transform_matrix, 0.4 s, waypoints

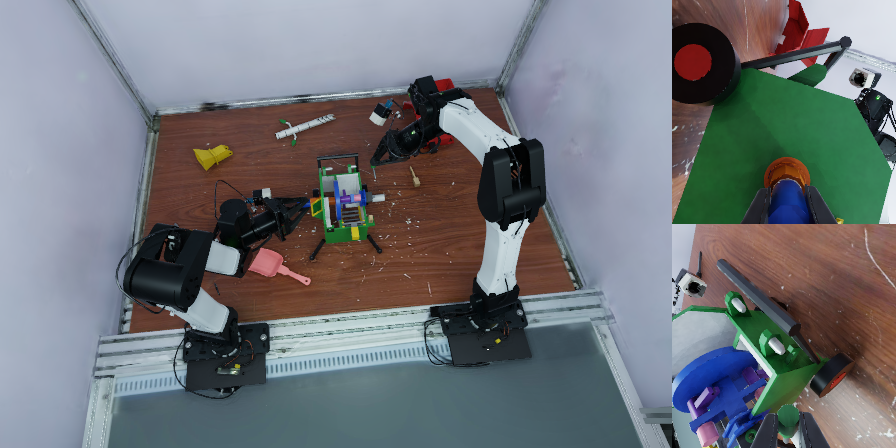R 375 -93 152, -3 72 -69, 42 -62 -67, 11. L 285 99 120, 49 -86 -15, 30 1 95, 18. Camera -199 45 936, 46 -2 -89, -9 -100 -2
right matrix: 0.906 0.422 -0.028 0.375 0.310 -0.616 0.725 -0.093 0.288 -0.665 -0.689 0.152; gripper: 0.011
left matrix: 0.819 0.302 0.489 0.285 0.511 0.006 -0.860 0.099 -0.262 0.953 -0.149 0.120; gripper: 0.018

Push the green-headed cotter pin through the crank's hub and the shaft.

right matrix: 0.922 0.387 -0.023 0.359 0.232 -0.504 0.832 -0.077 0.311 -0.772 -0.554 0.159; gripper: 0.000
left matrix: 0.819 0.302 0.488 0.285 0.511 0.006 -0.860 0.099 -0.262 0.953 -0.149 0.120; gripper: 0.000
